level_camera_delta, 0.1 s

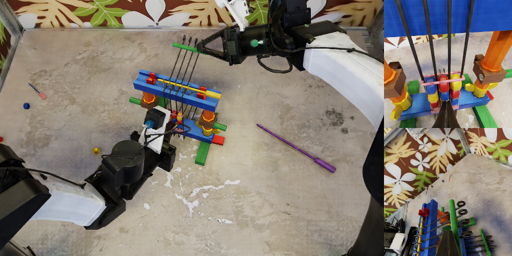R 18 482 452, -92 35 18, 35 54 77, 0. L -55 621 334, 47 27 84, 87 0 -49, 0. Camera 720, -1 88 48, 100 1 0

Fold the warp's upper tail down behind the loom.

R504518504484501503500 L499493503503498498500
